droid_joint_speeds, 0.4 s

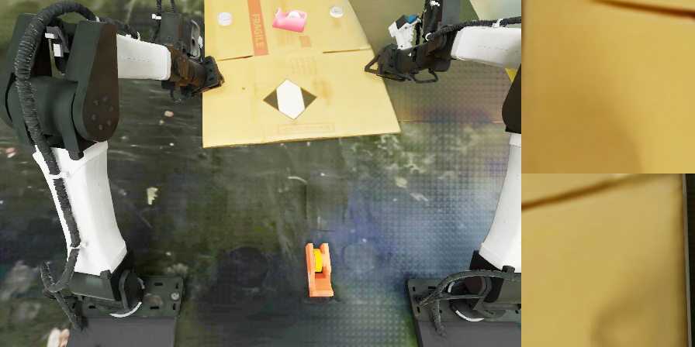R joints 0 137 103 -23 -25 7, 575 -239 42, 51 43 -75, 13 -90 -42, 41. L joints -8 123 79 -6 14 -23, 521 195 40, 57 -33 -75, 3 -91 42, 41. Camera -38 75 596, 46 -1 -89, 1 -100 2

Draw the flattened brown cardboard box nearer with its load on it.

[0.00, 0.05, -0.06, 0.11, -0.01, 0.00, 0.57, -0.01, 0.07, -0.02, 0.09, 0.01, -0.01, 0.57]
